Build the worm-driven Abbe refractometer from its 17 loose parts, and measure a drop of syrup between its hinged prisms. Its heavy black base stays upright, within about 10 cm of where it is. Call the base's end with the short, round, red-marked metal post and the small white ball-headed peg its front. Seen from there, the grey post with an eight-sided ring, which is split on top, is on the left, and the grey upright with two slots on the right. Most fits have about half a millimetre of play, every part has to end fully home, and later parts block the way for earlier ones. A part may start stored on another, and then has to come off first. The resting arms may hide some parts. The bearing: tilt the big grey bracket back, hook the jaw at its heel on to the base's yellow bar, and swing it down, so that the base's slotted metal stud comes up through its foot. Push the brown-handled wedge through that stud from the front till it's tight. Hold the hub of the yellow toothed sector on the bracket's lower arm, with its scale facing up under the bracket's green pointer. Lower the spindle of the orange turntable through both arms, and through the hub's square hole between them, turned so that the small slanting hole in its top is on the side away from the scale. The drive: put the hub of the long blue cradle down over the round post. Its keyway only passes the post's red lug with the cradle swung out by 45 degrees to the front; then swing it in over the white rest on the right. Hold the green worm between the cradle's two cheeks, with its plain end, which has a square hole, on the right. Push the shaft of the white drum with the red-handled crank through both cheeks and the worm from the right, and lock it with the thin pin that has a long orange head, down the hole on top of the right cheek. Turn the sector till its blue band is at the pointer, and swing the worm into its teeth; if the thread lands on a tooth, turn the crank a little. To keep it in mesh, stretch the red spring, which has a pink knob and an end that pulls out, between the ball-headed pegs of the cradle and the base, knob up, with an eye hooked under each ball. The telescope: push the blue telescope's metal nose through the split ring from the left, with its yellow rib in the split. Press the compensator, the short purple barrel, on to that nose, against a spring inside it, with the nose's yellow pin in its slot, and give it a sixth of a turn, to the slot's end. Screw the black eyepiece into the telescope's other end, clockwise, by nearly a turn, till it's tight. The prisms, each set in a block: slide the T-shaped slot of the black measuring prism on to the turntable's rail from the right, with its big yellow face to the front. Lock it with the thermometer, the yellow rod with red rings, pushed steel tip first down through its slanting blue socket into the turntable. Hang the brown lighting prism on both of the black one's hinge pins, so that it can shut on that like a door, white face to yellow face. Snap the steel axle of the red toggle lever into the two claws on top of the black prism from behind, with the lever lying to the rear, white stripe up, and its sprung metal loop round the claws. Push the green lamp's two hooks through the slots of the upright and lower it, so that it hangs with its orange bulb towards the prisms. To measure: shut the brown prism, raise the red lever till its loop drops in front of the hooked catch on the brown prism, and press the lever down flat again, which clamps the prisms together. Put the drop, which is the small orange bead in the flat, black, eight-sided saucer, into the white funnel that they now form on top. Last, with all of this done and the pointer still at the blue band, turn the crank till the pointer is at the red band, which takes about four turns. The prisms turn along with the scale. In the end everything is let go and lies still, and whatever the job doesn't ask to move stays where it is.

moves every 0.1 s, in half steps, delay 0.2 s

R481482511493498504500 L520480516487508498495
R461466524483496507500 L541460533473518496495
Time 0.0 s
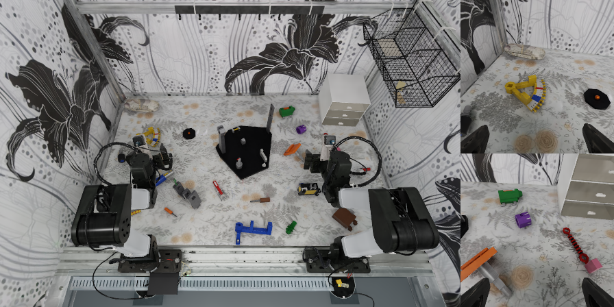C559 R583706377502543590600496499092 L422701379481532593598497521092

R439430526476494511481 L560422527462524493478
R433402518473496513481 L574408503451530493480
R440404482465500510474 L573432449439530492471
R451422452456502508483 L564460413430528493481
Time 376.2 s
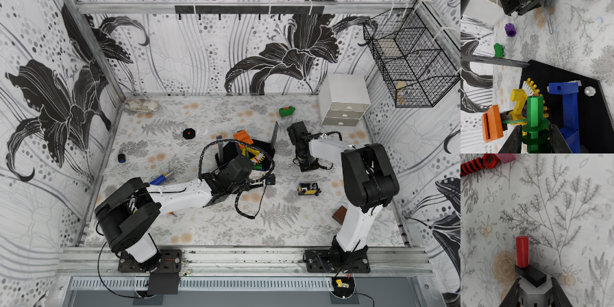C559 R578723374537589528513524404041 L518699357548560564500573431025

hold
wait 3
R494486494
R488470491
R480454488
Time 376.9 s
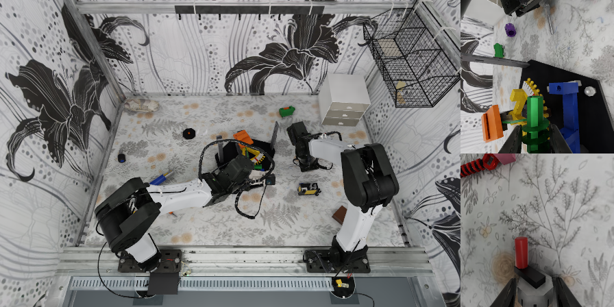C559 R579724373537589527513523404041 L518699357548560564500573431025

R476438490
R484444495506500503500
R495454498506502503500
R500470500505502502500
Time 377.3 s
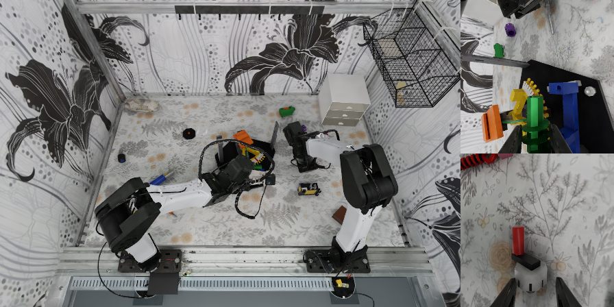C559 R575720371537589525515521403041 L518699357548560564500573431025

R501476502
R500476504506500503500
R499476507508500502500
R498476508508500502500
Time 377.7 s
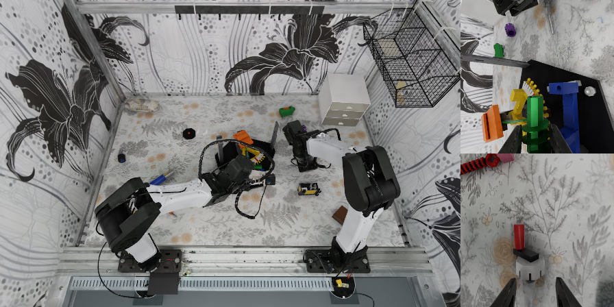C559 R575719371538589525514521403041 L518699357548560564500573431025

R499476507508500502500
R499476507508500502500
R498476508508500502500
R499476507506500503500
R499476507506500503500
R498476508506500503500
R500466509496482502500
R503456510487464500500
R505456509476444502500
R503462505471430505500
R502472499467422507500
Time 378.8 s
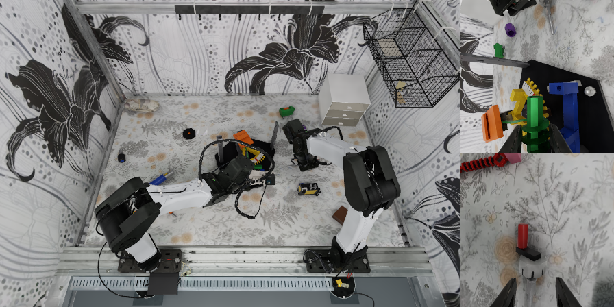C559 R576716372537590524526514405041 L518699357548560564500573431025

R498476496465416507500
R495478498467412511500
R494476501471408514500
R492478502474406514500
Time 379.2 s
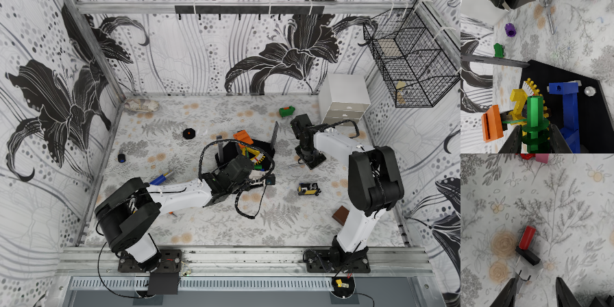C559 R578715371530594518558497419041 L518699357548560564500573431025

R490478503476406515500
R487476505482404517500
R488476507485404519500
R489478504488404520500
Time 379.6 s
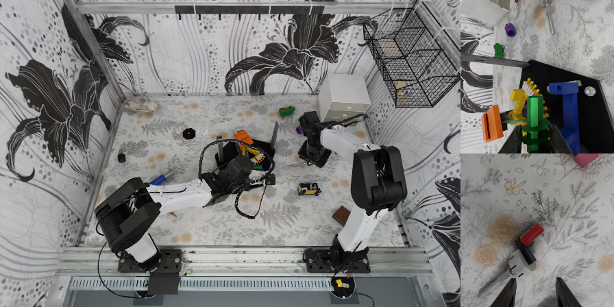C559 R579715370521597512586488451041 L518699357548560564500573431025

R488476507491404521500
R485474510496402523500
R485472510501402522500
R485474510503402523500
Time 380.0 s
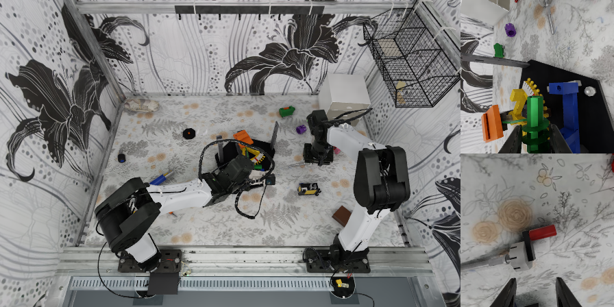C559 R580716369510599508599490492041 L518699357548560564500573431025

R484472509506402524500
R482472510511402524505
R483470511513402525505
R483468511518402524500
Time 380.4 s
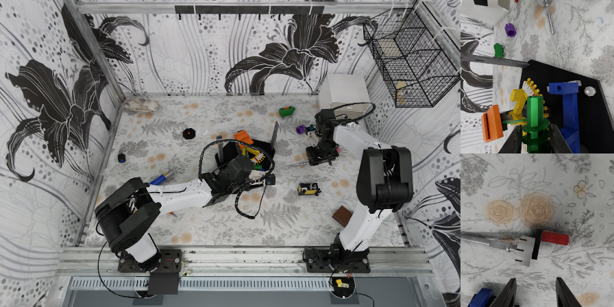C559 R582716369501600507593497536043 L518699357548560564500573431025

R483468511521402525500
R483468511525402525500
R482466512528402526500
R482468512532404526500
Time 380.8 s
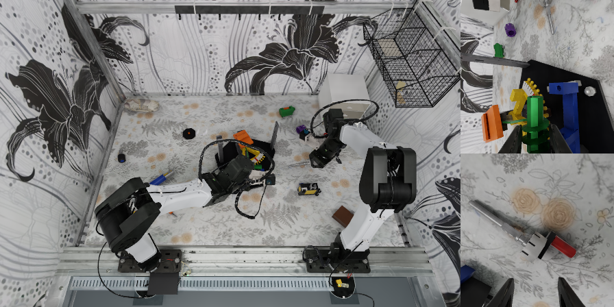C559 R583716369491599507569502572045 L518699357548560564500573431025

R482468512534404525500
R482470512538406525500
R482472512540406524500
R482478512540414524500
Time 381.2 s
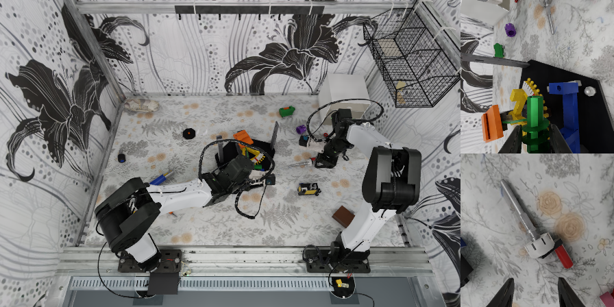C559 R584715370480598508533498595045 L518699357548560564500573431025

R481484511539420522500
R478494510534436520500
R475502509528452519500
R476500506521470518500
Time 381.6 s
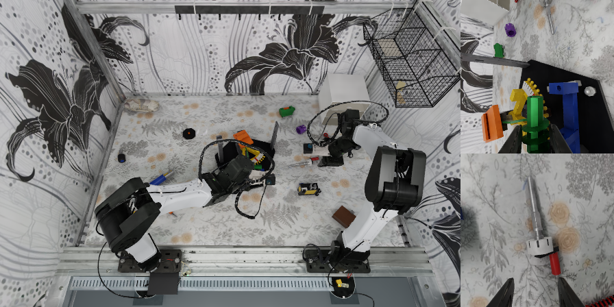C559 R585715371472595512497486599045 L518699357548560564500573431025

R478498505514482517500
R481492506510490515500
R482492505509492516500
R483492502506494515500
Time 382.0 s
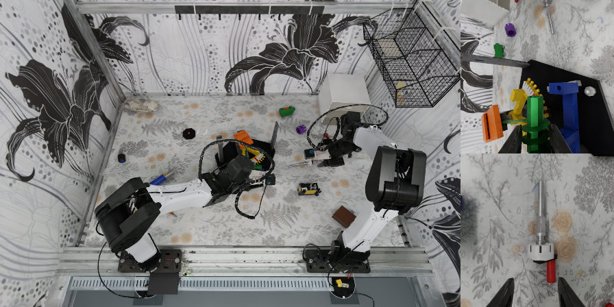C559 R584716371469594514486480597045 L518699357548560564500573431025

R483492502506496515500
R483492502504496516500
R483492502504498516500
R482492501504498516500
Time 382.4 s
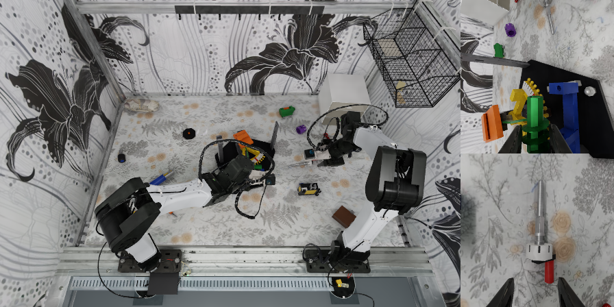C559 R584716372469594515485480597045 L518699357548560564500573431025

R483492502504498516500
R483492502504498516500
R483492502504498516500
R485492501504498516500
R485492501504498516500
R485494501505498513500
R484494500504496511500
R484494500504496511500
R486494499502498512500
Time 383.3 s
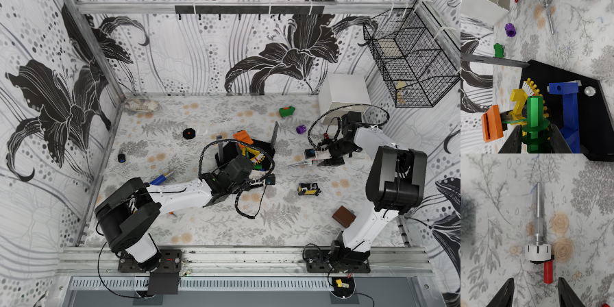C559 R583715372467593515485479597045 L518699357548560564500573431025

R486494499502498512500
R486496499501498511500
R486496499501498511500
R486496499503498510500
R486496499501498511500
R486496499501498511500
R487496498501498511500
R487496498501498511500
R487496498501498511500
R486496499501498511500
R486496499501498511500
R487496498503498510500
R490496499502498508500
R490496499502498508500
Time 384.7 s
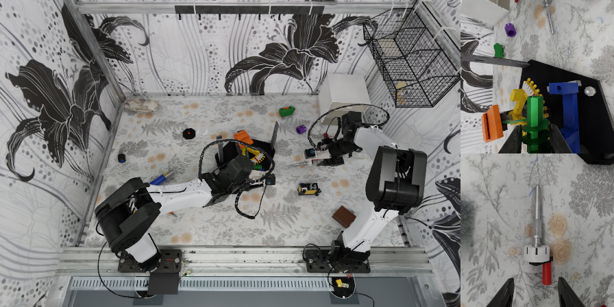C559 R583715372466593516485478596045 L518699357548560564500573431025

R490496499502498508500
R490496499502498508500
R490496499501498506500
R490496499501498506500
R492496498501498506500
R493496499501500506500
R492496498501500506500
R492496498501498506500
R492498498501498506500
R493496499501500506500
R492496498501498506500
R492496498501500506500
R492496498501498506500
R492496498501498506500
R492498498501500506500
R490496499501500506500
R492496498501500506500
R492496498501498506500
R492496498501500506500
R492496498501500506500
R492496498501500506500
R492496498501500506500
R492496498501498506500
R492496498501498506500
R492496498501500506500
R492496498501500506500
R492496498501500506500
R492496498501498506500
R492496498501498506500
R492498498501500506500
R492498498501500506500
R493498499
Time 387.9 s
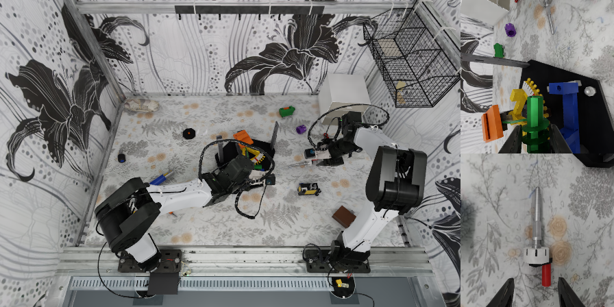C559 R582715372465592516485478596045 L518699357548560564500573431025

R493496499
R494496501
R494496501
R496496500
R496496500
R496496500
R496496500
R496496500
R496498500
R496498500
hold
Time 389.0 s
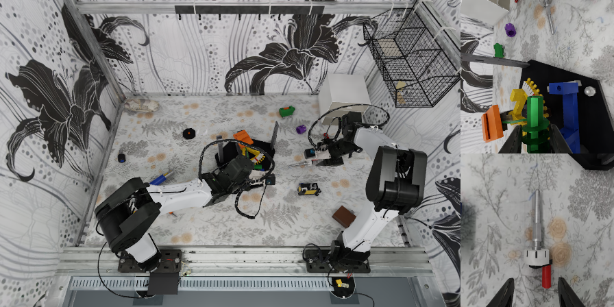C559 R582715372463592516485477596045 L518699357548560564500573431025

hold
hold
R492512502
R486522503
R484526504
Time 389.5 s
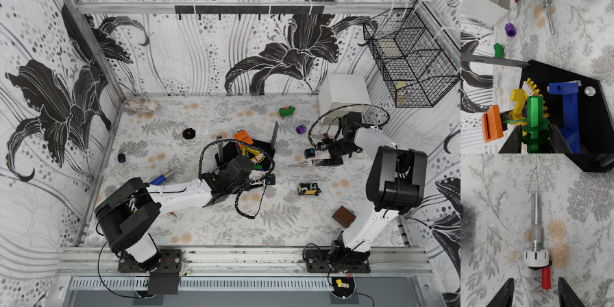C559 R582715372463591516485477596045 L518699357548560564500573431025

R483526507
R484526509
R486526508
R489522506
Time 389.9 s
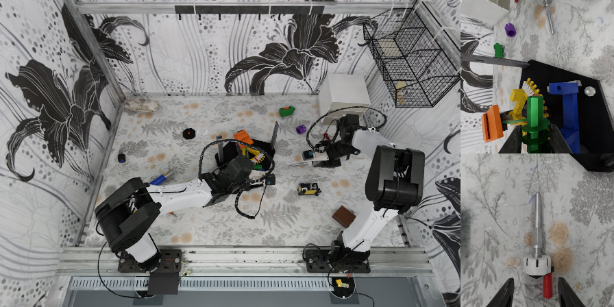C559 R580718372463591517485476596045 L518699357548560564500573431025

R489520506
R489520504
R489520504
R491516500
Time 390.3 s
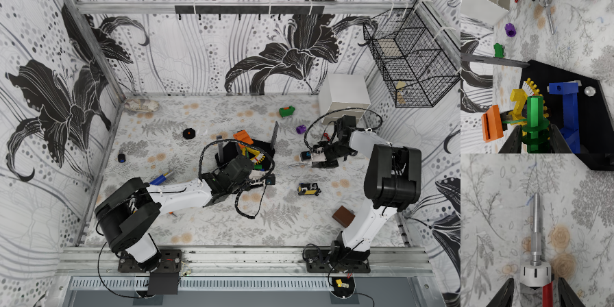C559 R579721373462591517485476596045 L518699357548560564500573431025

R494512501
R494508501
R496508500
R495508498
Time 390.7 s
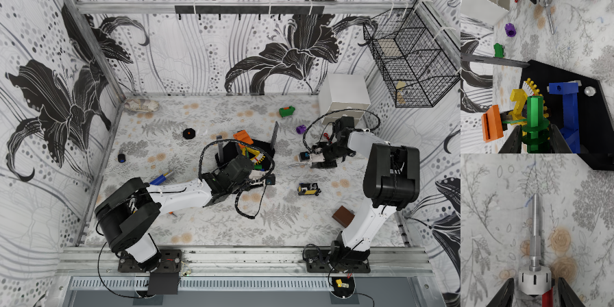C559 R579722373462591517485476596045 L518699357548560564500573431025

R495508498
R495508498
R495508498
R495508498
R495508498
R497506499
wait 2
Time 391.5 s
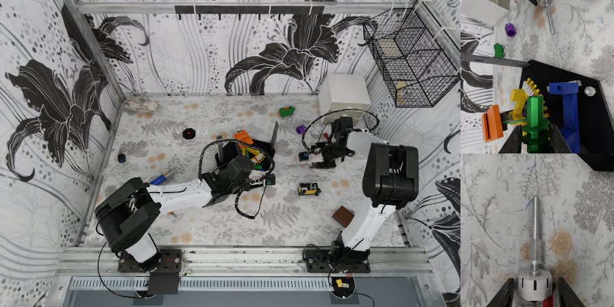C559 R578723373462591517486477596045 L518699357548560564500573431025

R502502499499500498460
R502502499499500498460
R502502499499500498472
R502502499499500498471
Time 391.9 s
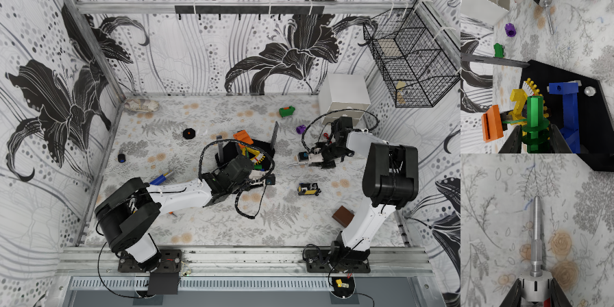C559 R578723373462591517486476596029 L518699357548560564500573431025

R502502499499500498471
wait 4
R502472499
R502444499
R478420476482504505490
R456400460469508514490
R437406439458514518490
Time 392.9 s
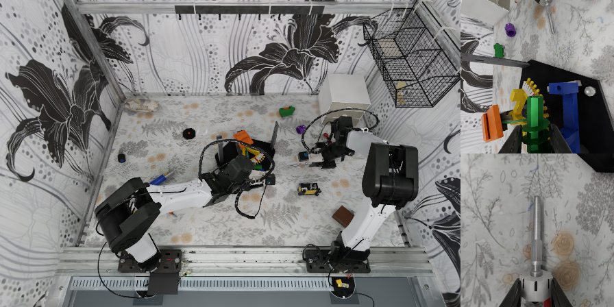C559 R577720372462592513486481597029 L518699357548560564500573431025

R428418423449518523490
R430438417449518523490
R435448426452518521490
R443464449466516516490
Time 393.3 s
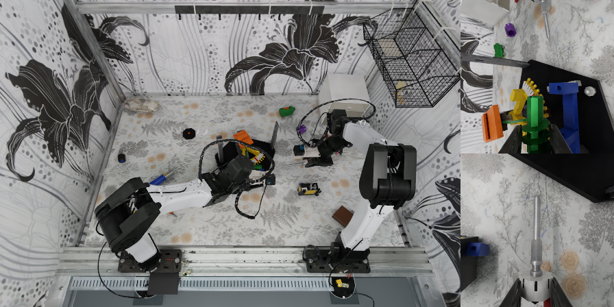C559 R568712364457590494491502600029 L518699357548560564500573431025

R449478469478514514490
R460488485488510511490
R468496492492508511490
R479496495496506509490
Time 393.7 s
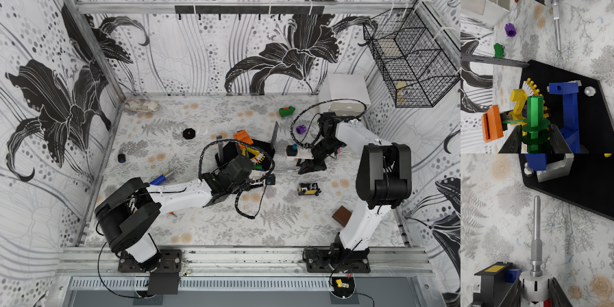C559 R561710358454587484496516599029 L518699357548560564500573431025

R485494497499504510490
R488492500500504509490
R490490499500502509490
R490490499500502509490
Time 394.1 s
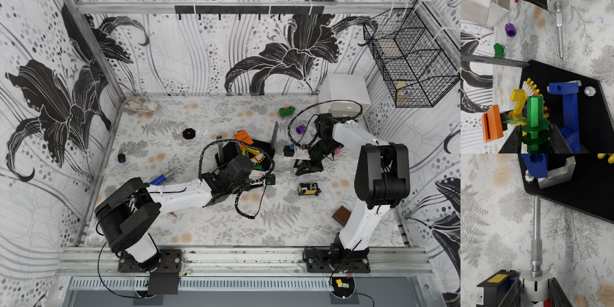C559 R560711357453587483498518598029 L518699357548560564500573431025

R490488499500502509490
R490488499500502509490
R490488499500502509490
R490488499500500509490
R490488499500500509490
R491490500500500509490
R493490499501500506490
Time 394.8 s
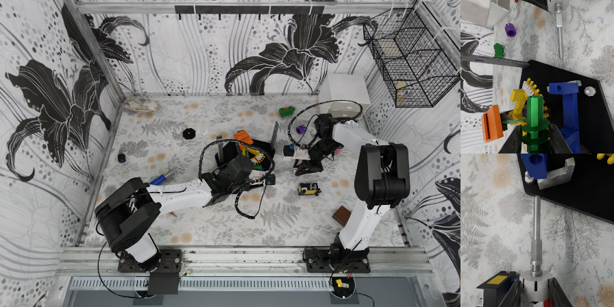C559 R559711357452586483498518598029 L518699357548560564500573431025

R493490499501500506490
R495490498
R495490498
R495490498
R495492498
R495492498
R496492500
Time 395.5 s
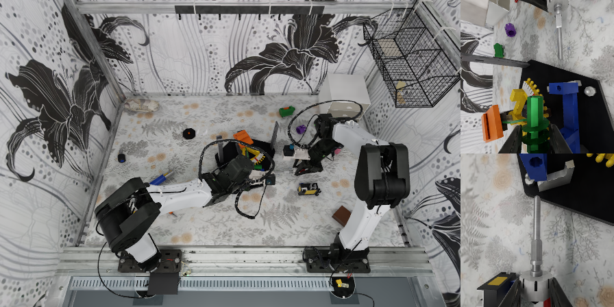C559 R559711357452586483498518598029 L518699357548560564500573431025

R496492500
R496492500
R496492500
R498492501
R498492501
R498492501
R498492501
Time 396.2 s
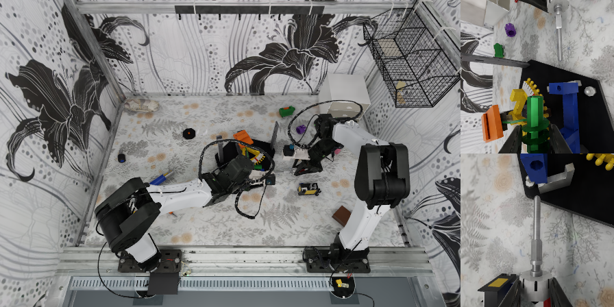C559 R559711357451585483498518598029 L518699357548560564500573431025

R498492501
R498494501
R500494500
R500494500
R500494500
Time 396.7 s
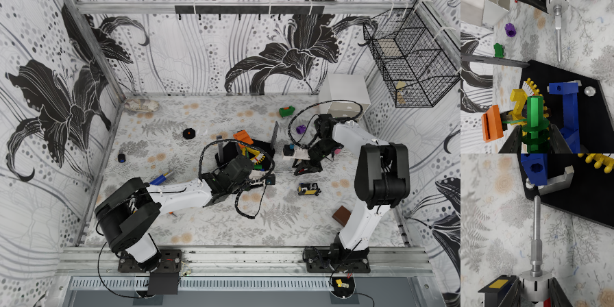C559 R558711357450585483498518598029 L518699357548560564500573431025

R500494500
R501494502
R503496501
R503496501
R502496499
R500496500
R502496499 L502506499
R502496499 L503510496
R502496499 L503514496502502499490
R502496499 L500518500
R502496499 L499524498503500501490
R503496501 L500526500
R500496500 L500520500
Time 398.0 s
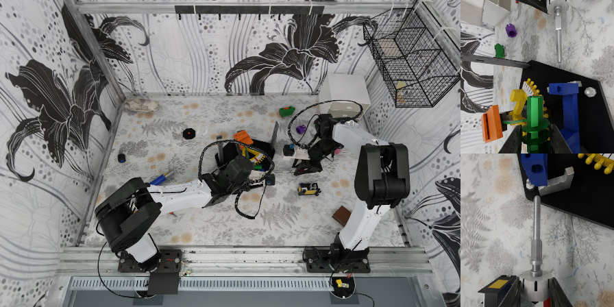C559 R558711357450585483498518598029 L518700357549559564500573432025

R500496500 L500514500
R500496500 L500508500
R500496500 L499508498
R500496500 L499510498
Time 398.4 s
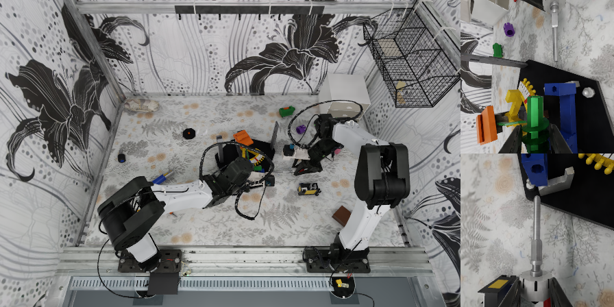C559 R558711357450585483498518598029 L519701357549559565501574432025

R500496500 L499510498
R502496499 L499510498
R502496499 L499508498
R500496500 L497508499
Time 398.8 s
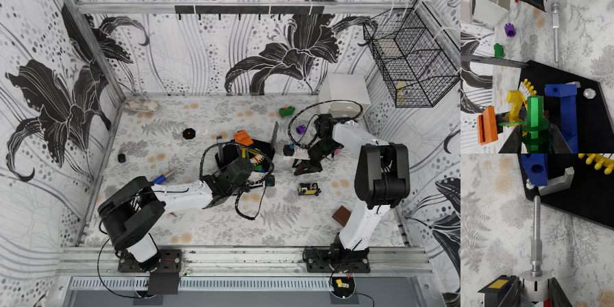C559 R558710357450585484498518598029 L519702357549559565501574432025

L496508497
L497508499
L497506499
L497506499
L497506499
L499504498
L499504498
L499504498
L499504498
L497504499
L498504501
L498504501
L496510502
L495514503
L495514503
L496508502
hold
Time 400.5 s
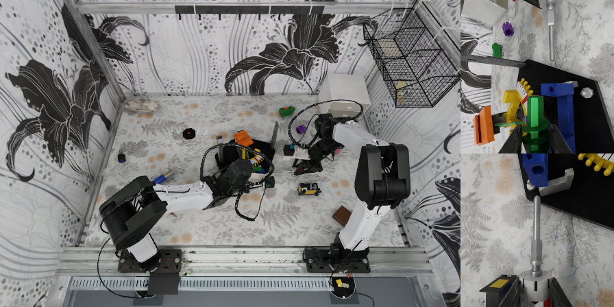C559 R558710357450585483498518598029 L518704356548559565500574432025

hold
L497500504
L497500504
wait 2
L498506501500498500490
L496510502
L497510504
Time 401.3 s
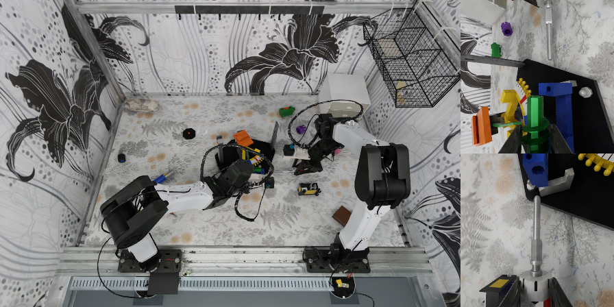C559 R558710357450585483498518598029 L518704356548559565500574433025

L499508503
hold
hold
hold
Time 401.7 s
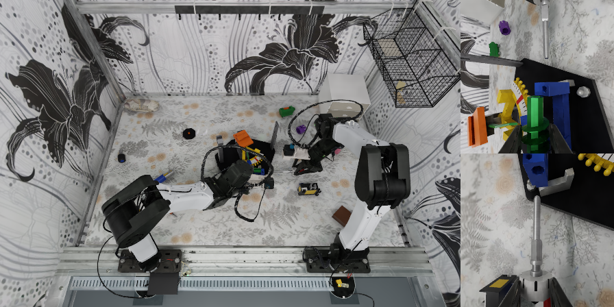C559 R558710357450585483498518598029 L518705356548559565500574433025

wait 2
L498502501
L498504501
L498504501
L498508501
L498508501
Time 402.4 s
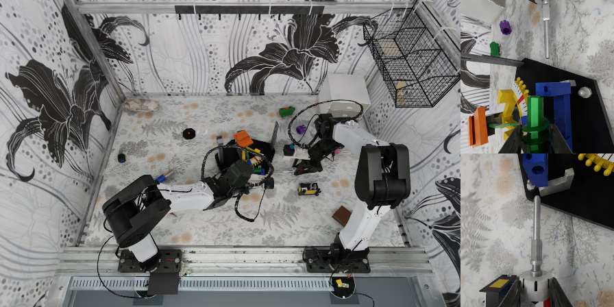C559 R558710357450585483498518598029 L518705357548559565500574433025

L498508501
L497508499
L499508498
L499508498
